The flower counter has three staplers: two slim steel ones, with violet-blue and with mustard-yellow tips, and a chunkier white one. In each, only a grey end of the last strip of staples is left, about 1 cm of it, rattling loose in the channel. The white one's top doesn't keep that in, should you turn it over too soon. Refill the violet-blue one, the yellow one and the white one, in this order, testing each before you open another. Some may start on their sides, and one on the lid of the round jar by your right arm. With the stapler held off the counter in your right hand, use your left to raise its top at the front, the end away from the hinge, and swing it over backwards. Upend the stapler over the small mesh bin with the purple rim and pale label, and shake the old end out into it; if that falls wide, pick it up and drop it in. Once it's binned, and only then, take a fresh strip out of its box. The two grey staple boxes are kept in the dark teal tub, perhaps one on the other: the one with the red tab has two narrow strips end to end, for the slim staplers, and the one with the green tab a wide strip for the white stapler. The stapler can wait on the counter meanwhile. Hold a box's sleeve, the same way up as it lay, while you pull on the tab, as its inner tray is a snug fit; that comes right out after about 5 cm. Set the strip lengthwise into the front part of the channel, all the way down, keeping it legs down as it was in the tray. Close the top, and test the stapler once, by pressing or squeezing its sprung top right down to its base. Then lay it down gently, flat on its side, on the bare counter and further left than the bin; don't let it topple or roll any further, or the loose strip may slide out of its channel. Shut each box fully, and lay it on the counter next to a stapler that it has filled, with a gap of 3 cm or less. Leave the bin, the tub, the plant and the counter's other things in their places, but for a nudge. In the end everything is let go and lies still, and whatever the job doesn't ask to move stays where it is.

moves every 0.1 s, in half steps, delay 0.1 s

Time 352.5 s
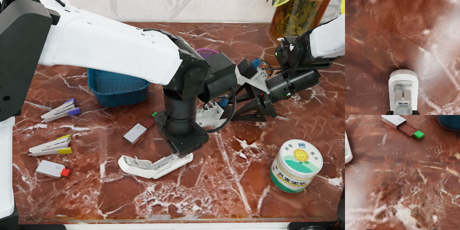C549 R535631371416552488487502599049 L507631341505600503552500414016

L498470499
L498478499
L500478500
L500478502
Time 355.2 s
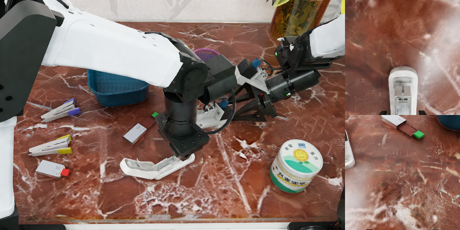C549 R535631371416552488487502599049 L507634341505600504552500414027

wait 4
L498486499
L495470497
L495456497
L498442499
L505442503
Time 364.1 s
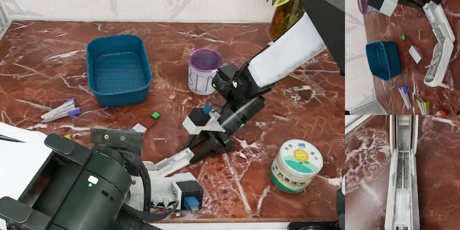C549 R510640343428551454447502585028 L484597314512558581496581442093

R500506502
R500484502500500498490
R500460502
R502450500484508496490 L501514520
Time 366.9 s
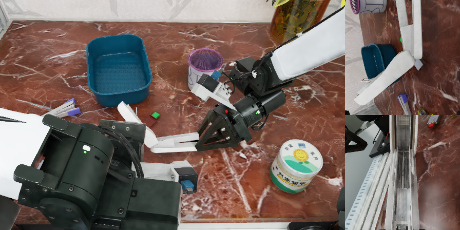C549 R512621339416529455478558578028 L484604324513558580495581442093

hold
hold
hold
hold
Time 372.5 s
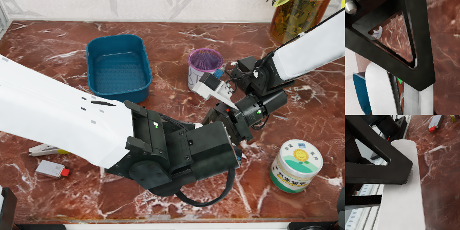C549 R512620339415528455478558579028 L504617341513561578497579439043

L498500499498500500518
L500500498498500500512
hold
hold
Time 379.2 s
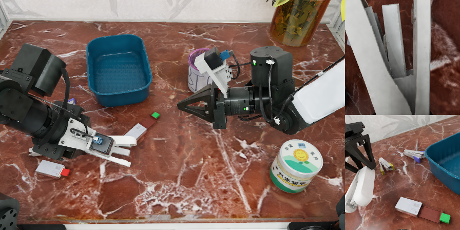C549 R503613359404523512518524595000 L457627341535590527467539414036

R440436567536540520500 L510522456469534493500
R439430575539544523500 L515516463470526495500
R450436562534536520500 L515510471474520494500
R452434564534540522500 L516504482476514496500
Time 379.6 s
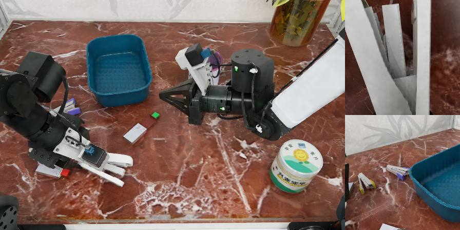C549 R493611365406518527530513595000 L456632336536593509457525413036

R455428567539544525500 L515502486475510498500
R462434555533536523500 L516506488471508501500
R481442540526526520500 L513510484468506504500
R501444529518518516500 L510510483467506506500
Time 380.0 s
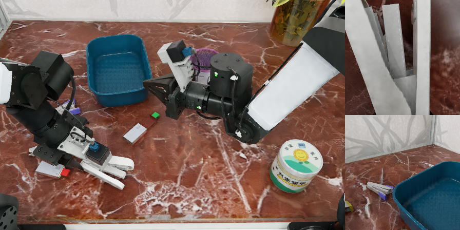C549 R485609371410511542543504590000 L457635337534594500454516413036

R501448522516512515500 L508512482465504509500
R500454516516508513500 L504514483473502507500
R498454515514508513500 L501516479480502503500
R499458511514506513500 L501514479484502500500
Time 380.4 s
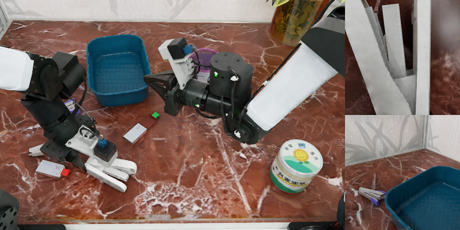C549 R486607374412508547547502588000 L458638337530595490453505412036

R497470505509504510500 L503512481487502499500
R498482500506500507500 L501510479487502499500
R497494497 L501506479487502499500
R497500497 L501506479487502499500
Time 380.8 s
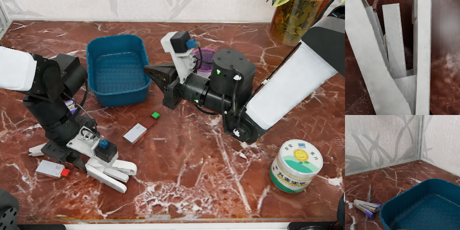C549 R486602375413501549549500587000 L458639337529595489453504412036

R497506497 L501506479487502499500
R497508497 L501506479487502499500
R497508497 L501504479487502499500
R500506498 L501502479489502499500
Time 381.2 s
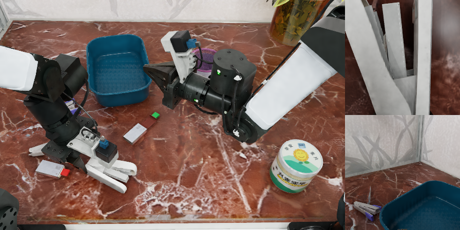C549 R486601375413500549549500587000 L458639337529595488453504412036

R500504498 L501502479489502499500
R500504498 L501502479489502499524
R500504498 L501502479489502499524
R500504498 L500500485493502498515
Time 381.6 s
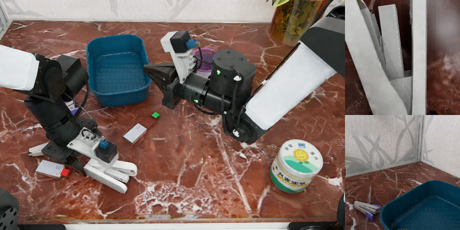C549 R486601375413500549549500587000 L458639335529595485453500412052

L501496498
R500504500 L503496503
R500504500 L501496504
L498486507
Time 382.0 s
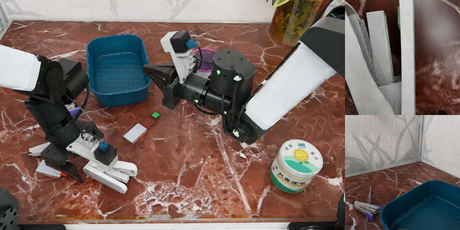C549 R486601375413500549549500587000 L458640334529594482452498412060

L494474508
L490464509
L489458515
L488458519
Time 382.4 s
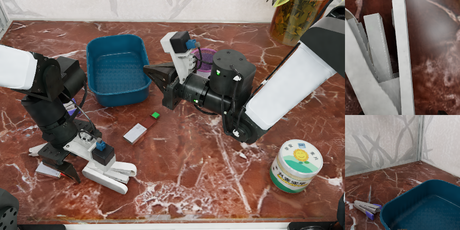C549 R486602375413501549549500587000 L457636333529594482451498413060

L490462517
L491466515
L491468515
L492470517
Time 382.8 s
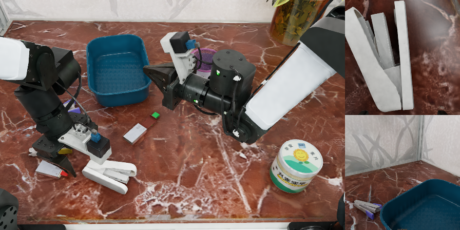C549 R486602375413501549549500587000 L456633334529594481451498413060

L492472518
L492472518
L494476518
L496480516506498500500
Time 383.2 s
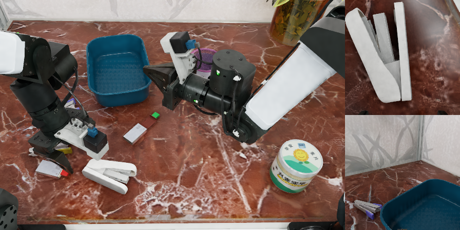C549 R486602375413501549549500587000 L455630334530594481451497413060

L496486516506498500500
L498488517506498500500
L498488517506498500500
L499488519506498500500
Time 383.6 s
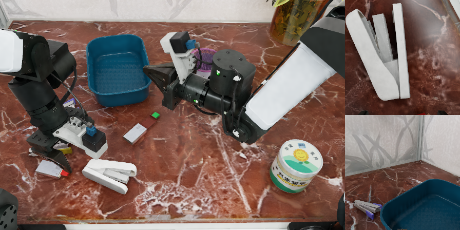C549 R486602375413501549549500587000 L455629334530594480451497413060

L498490517506498500500
L497494511
L497498505
hold
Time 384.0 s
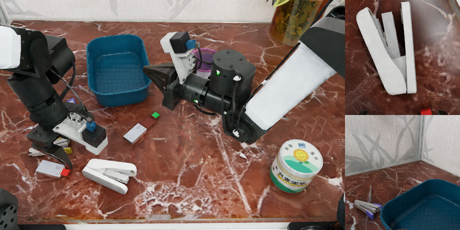C549 R486602375413501549549500587000 L455628336530594483452499413060

hold
hold
hold
hold
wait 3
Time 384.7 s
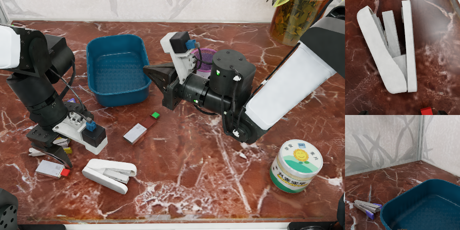C549 R486602375413501549549500587000 L455628336530594483452500413060

hold
R516500521 L508500508500484500500
R529500540 L518500516500468500500
R541500558 L529500524500454500500
R550500568 L534498531500446500500
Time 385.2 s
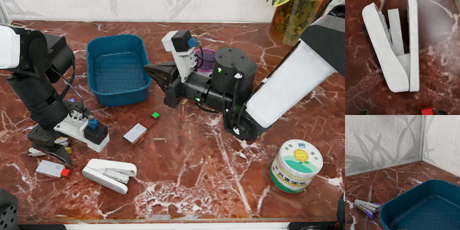C549 R489602379413500549549500587000 L455628337530594486461499408060

R533502541 L539498533500442498495
R512502516 L540498535500440498495
L540498537501438498494
R497504497 L541496539501438498500
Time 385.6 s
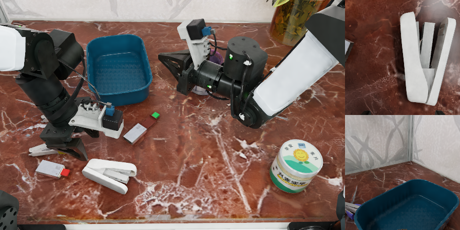C549 R493602385413500550550500587000 L460627340532595492482498402055

L541496541503436497495
L539496542503436497500
L540496544503436497500
L538494544503436497500
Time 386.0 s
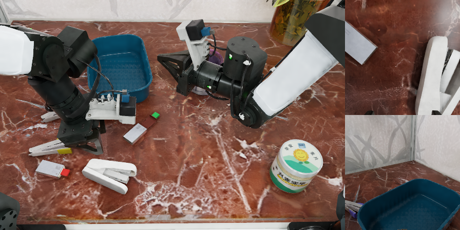C549 R493602385413501549549500587000 L466627344531595501512497401050

L536496545505436497500
L536496547505436497500
L534500545505436497500
L532502544505440497500
